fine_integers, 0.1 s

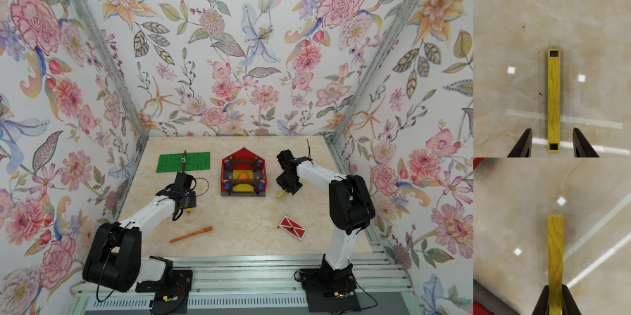R 371 -206 48, 19 -7 -98, -74 -66 -10, 10. L 303 259 64, 47 6 -88, 12 -99 0, 35. Camera -130 47 872, 65 -2 -76, -1 -100 1
37069,-20607,4848,-28327,12809,-3235,1041,30346,25927,6382,-30121,-1834,-7511,3536

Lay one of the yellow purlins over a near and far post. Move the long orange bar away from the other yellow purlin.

38291,-19805,6677,-25978,11670,-4725,0,30350,25937,6374,-30101,-1851,-7511,3606
